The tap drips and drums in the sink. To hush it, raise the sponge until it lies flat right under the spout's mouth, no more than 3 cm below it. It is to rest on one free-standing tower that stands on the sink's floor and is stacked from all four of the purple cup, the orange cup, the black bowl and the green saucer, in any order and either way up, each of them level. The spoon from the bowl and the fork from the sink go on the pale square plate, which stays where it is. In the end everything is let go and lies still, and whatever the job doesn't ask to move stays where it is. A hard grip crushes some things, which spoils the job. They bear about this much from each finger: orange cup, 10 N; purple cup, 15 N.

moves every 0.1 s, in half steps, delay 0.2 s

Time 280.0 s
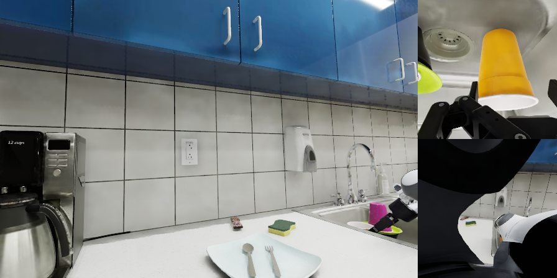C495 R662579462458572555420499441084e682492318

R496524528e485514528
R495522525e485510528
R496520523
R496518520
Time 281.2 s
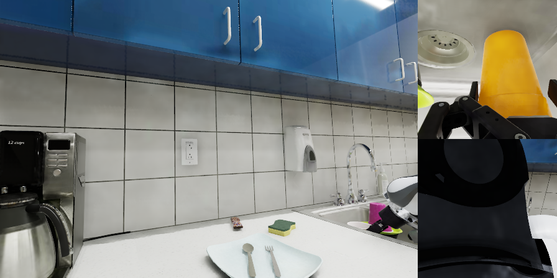C495 R659587468458571556419498441084e678496326

R504504505
R505504503
R504504502
hold
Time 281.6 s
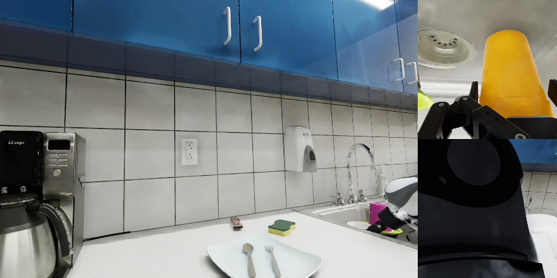C495 R659587469458571557419499442084e677496327

hold
hold
hold
hold
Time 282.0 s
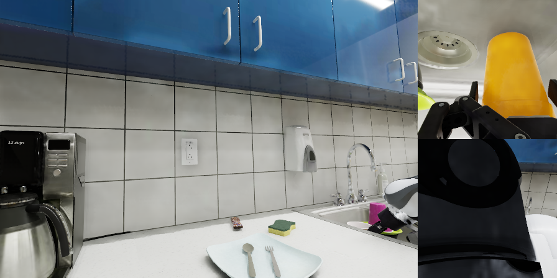C495 R659588470459571558418500442084e677496327

hold
R499498497499500502494
R499498497499500502494
R499500497500500500495
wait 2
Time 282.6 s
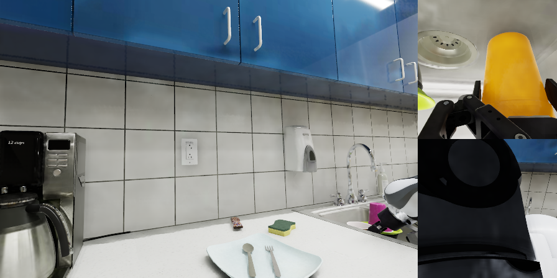C495 R659588470459571558418500442078e677496327

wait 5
R499488497
R499476497
R499456497
R499440497
R503418495499508502500
R507402492498516504500
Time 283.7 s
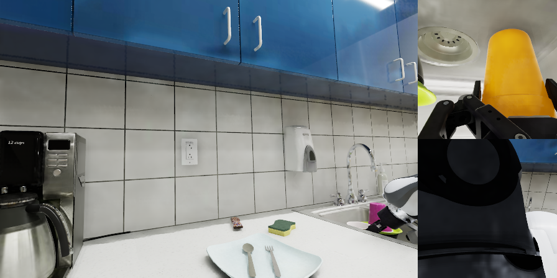C495 R659586470460571558419501442078e677494327

R526394482495530504500
R541392470495542504500
R556394460494550503500
R564400453494554503500
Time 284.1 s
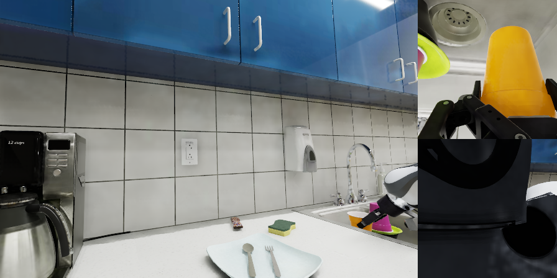C495 R662573471465569563414502449078e677485325

R565400452492554502500
R565398452492554502500
R563398457492556502500
R560396462494556503500
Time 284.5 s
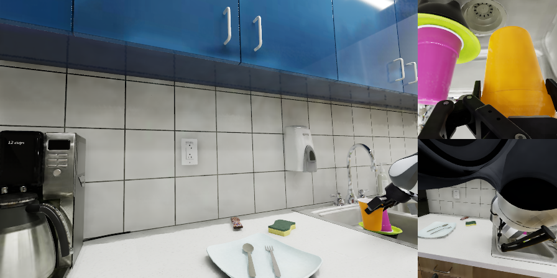C495 R673559468480569570404501472078e675469322

R555404487495556502500
R552410508495556502500
R545428538496552503500
R536440563498546504500
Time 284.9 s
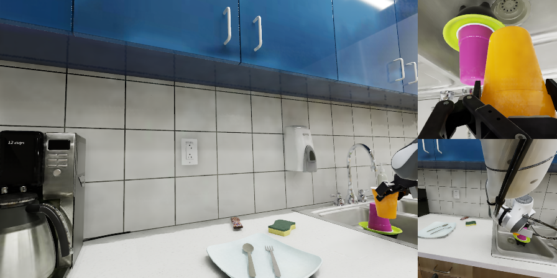C495 R686544463503570571400501502078e663450324

R522458572502534505500
R513480571502522505500
R506502565499514506500
R506514560496508507500
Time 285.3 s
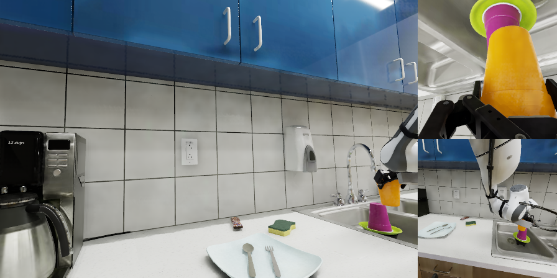C495 R692535469516570570402503520078e650444331

R504522564496504507500
R499524568498502508500
R498526570498502508500
R497526571498502508500
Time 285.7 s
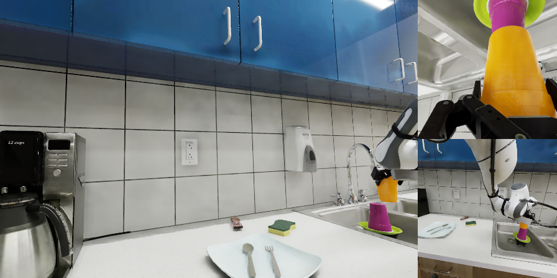C495 R695533475519570569403503524078e648446336

R496526573498500508500
R495526571499500506500
R493526558499500506500e497554539
R493526553499500506500
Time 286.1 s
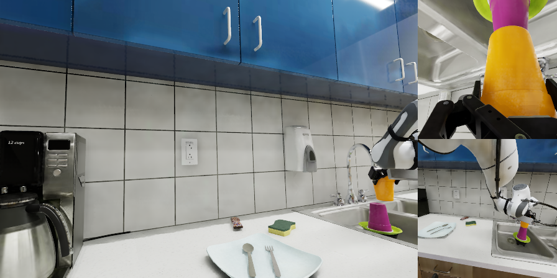C495 R697533481519570569403503525078e648450339

R491526550497500505500
R489524549495498504500
R489524542495498504500
R488524539497496505500
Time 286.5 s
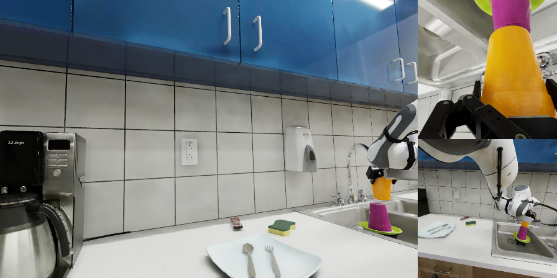C495 R698534486520570569404501526078e648455342

R489524537497496505500
R489524540497496505500
R487524541497496505500
R485524535497496505500
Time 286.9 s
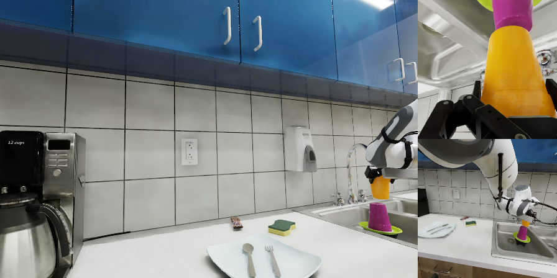C495 R699533488520570569404501526078e647457344

R484526530497496505500
R482528524495496504500
R481528522495496504500
R479526521495496504500
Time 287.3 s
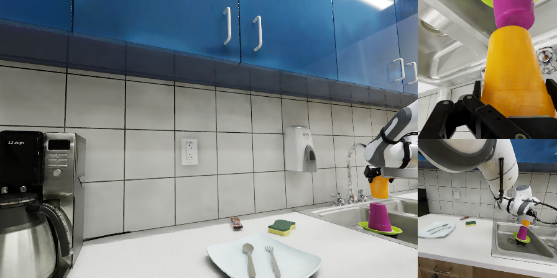C495 R699533490520569569404501526078e647459345

R480526519495496504500
R483520518
R491512513
R497504510
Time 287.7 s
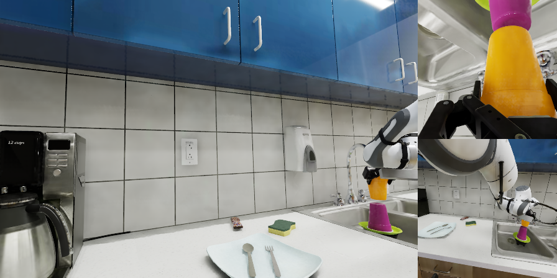C495 R698535491518571568403501525078e647461346

R503498504
R503496499
R501496498
R500498496
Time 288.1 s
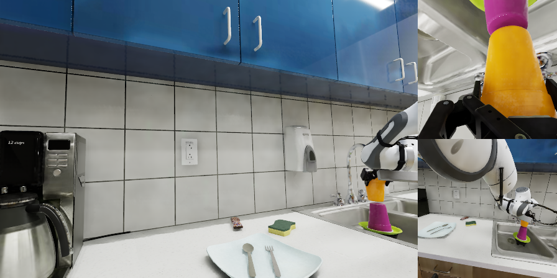C495 R697537493517571568403500525078e647463347

R498500495
R498500495
R498500495
R498500495
R498502495
R498502495
R497502496
R497502496
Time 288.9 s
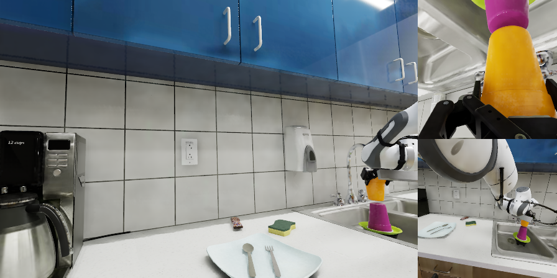C495 R697536493517571568403500525078e648463347

R497500496
R497500496
hold
R499496497
R499496497
R499496497
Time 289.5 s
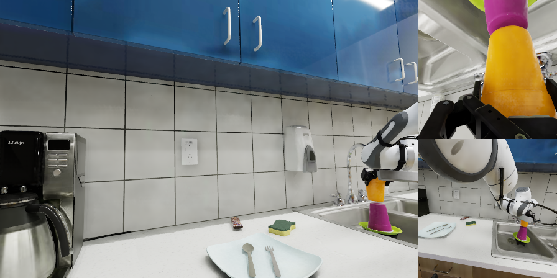C495 R697537493517571568403500525078e648463347

R501496498
hold
hold
hold
hold
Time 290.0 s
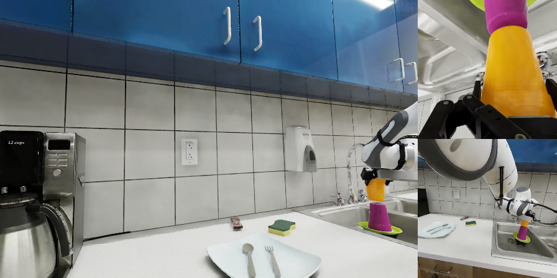C495 R697536493517571568403500525078e648462346

hold
R499512493
R499522486
R501530487
R500530491
R502518496
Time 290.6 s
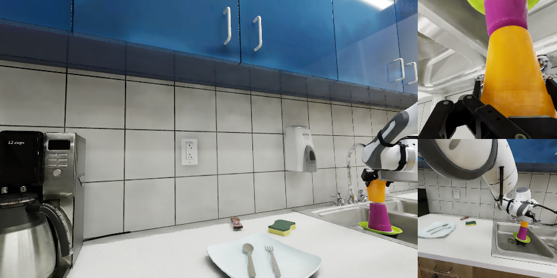C495 R697538492517572567403500525078e648462346

R501510503
R502504505
R503502506
R503500506
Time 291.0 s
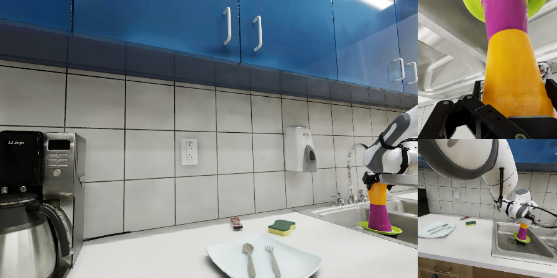C495 R697541490517572567403499525078e648462346

R503500506
R502502505
R503504504
R503504504
R503504504
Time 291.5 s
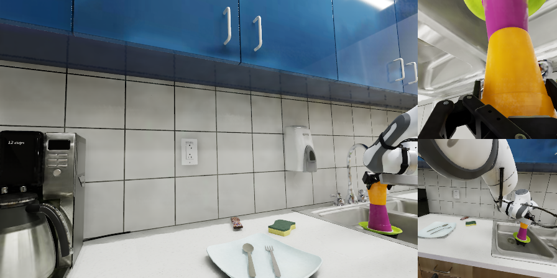C495 R697541490517572568403500525078e648462346

R503504504501500498510
R503502504501500498510
R503500504501500498508
hold
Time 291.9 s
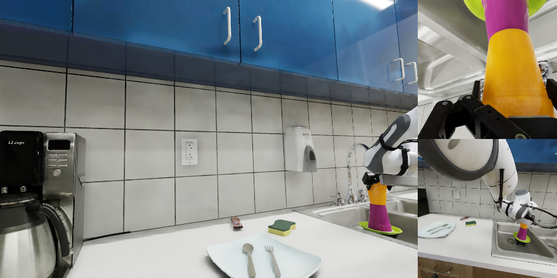C495 R697541491517571568403500525088e648463346

hold
hold
hold
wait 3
R498500492
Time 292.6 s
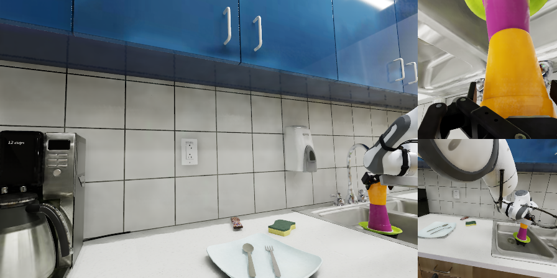C495 R697541491517571568403500524087e648463346

R494500483
R490502472
R487502461
R482502442
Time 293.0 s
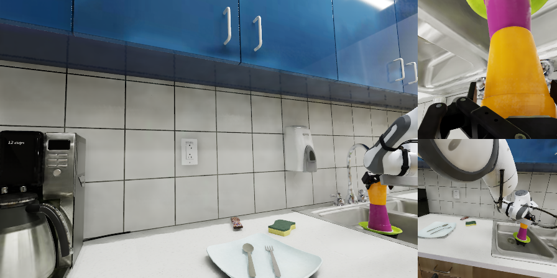C495 R697541491518570569403501525087e648463346

R478498424
R473494403
R469492390
R460492378494500503500
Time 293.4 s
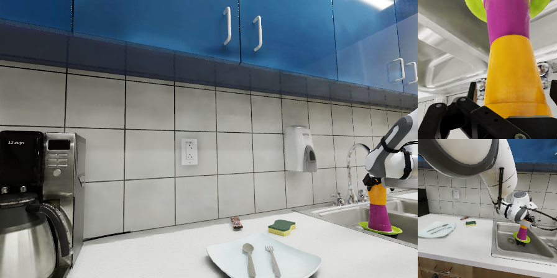C495 R697542486519569570403501525087e649459344

R451492373493500505500
R449492381493500505500
R439494400492500507500
R433496422489500508500
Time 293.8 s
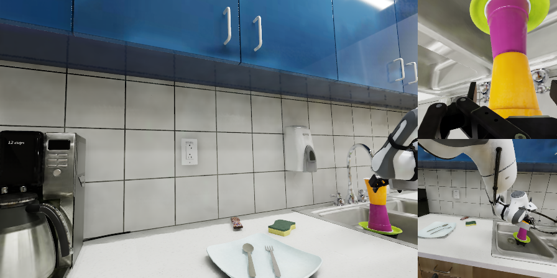C495 R695542476519569570403501525087e648452339

R433496440491502509500
R437496452491504509500
R446496457491504509500
R458498461492506507500
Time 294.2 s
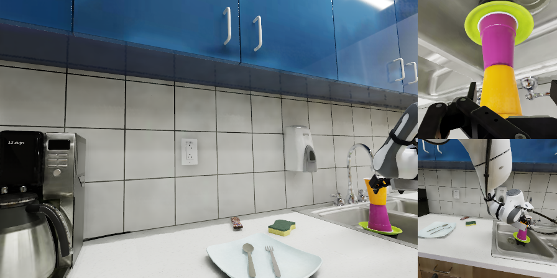C495 R687542469517572568403501524087e646445335

R467498461492506507500
R471498461492506507500
R471498461492506507500
R471498461492506507500
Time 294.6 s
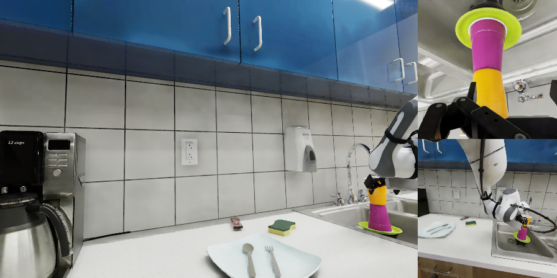C495 R683542468516573567403500523087e643443335

R476498464493506508500
R480498466493506508500
R486498467493506508500
R488498468494506506500
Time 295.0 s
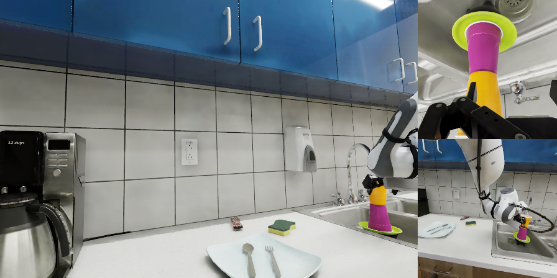C495 R680543467516573566403500524087e642441335

R487498470494506506500
R487496470494506506500
R489496474494506506500
R491496479495504504500
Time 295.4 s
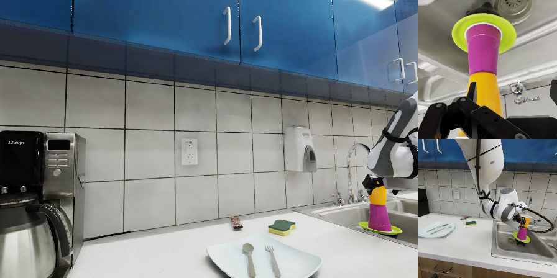C495 R680543466516574565403499525087e641440334

R495498488
R498500495
hold
R502504505
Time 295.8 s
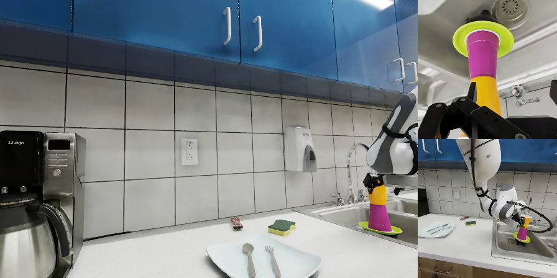C495 R678542463516576563404498527087e640438333

R503504506
R502502508
R502502508
R501502507
R502502508
R502502508
R502502508
R502502508
R503502506
R502502505
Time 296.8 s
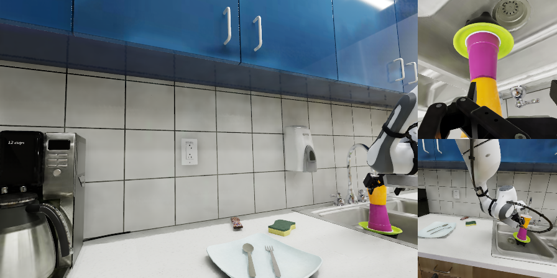C495 R678542462516576563404498527087e640438333

R501500503
hold
hold
hold
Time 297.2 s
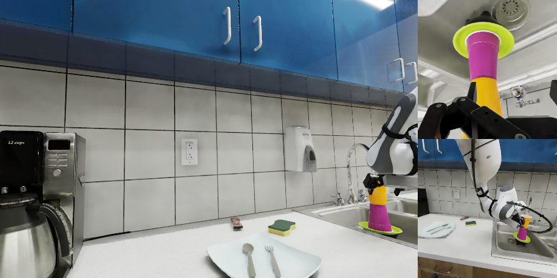C495 R679542463516576563404497527087e640438333

hold
R469502494495500502500
R441504488491500504500
R415506481487502507500
R428502477489504508500
R426498464486506508500
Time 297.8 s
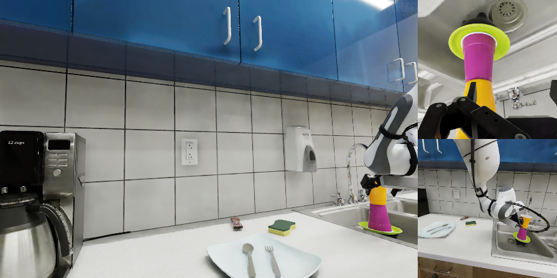C495 R673544464514577562403497526087e637438334

R425498454484508507500
R417498448482508508500
R432496453487508507500
R429496452487508507500
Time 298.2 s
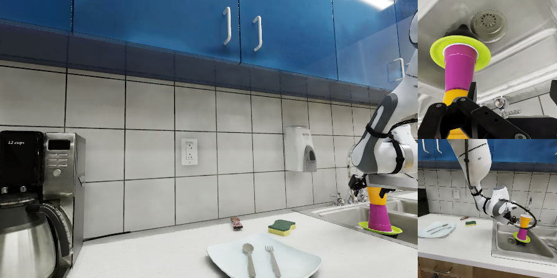C495 R663545464512580558404495527087e631436335

R429500450486510504500
R420502447485512506500
R435500453489510503500
R430498452489510503500
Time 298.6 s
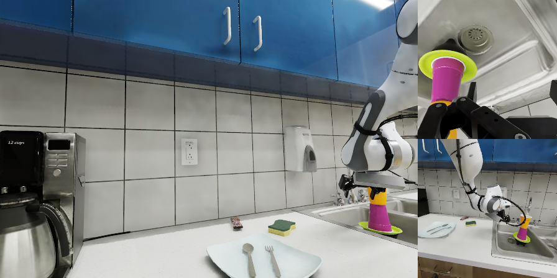C495 R651546461512584553405494530087e623433334

R431500451488512500500
R423500449487514499500
R438498455489512499500
R434498454492512498500
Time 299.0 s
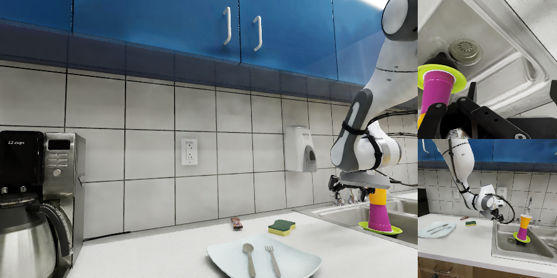C495 R640547458513586549406495534087e615431334

R435500453492514498500
R427502451491516495500
R443502455492514498500
R437502456495514497500
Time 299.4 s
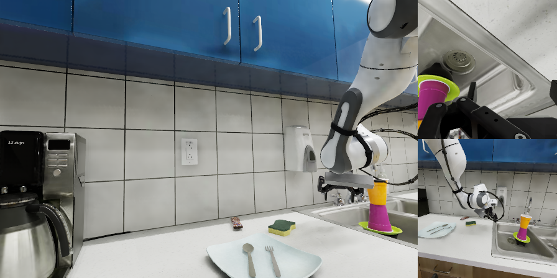C495 R628547456516588545408497539087e606430332

R437502456496516495500
R429502454497516494500
R443502457496514495500
R440506460497514496500
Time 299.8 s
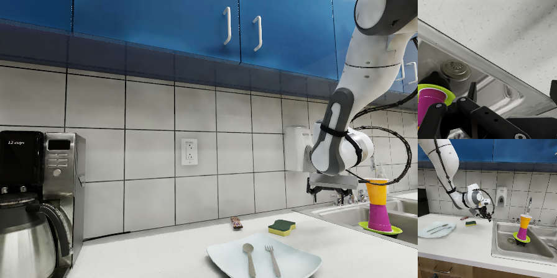C495 R615548453522588543411500545087e597430330

R442508461500514496500
R433510461503516495500
R452510467500512496500
R448512467503512495500
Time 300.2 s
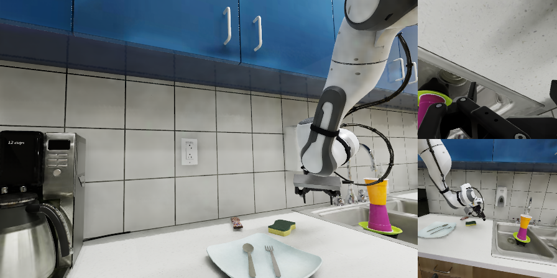C495 R603548449526587542413502550087e589429327

R447512468506514494500
R436512467508516493500
R452514471506512494500
R447514471506512494500e445512476
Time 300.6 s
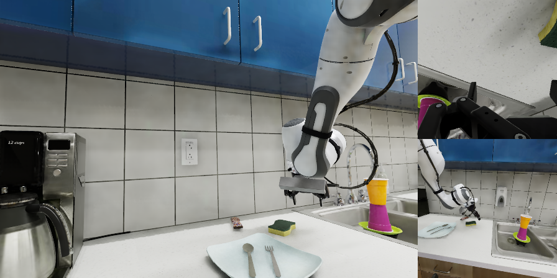C495 R594548447529586543415502553087e583430324

R446514473507512492500
R438512472509514491500
R453512477507512495500
R453512481508512493500
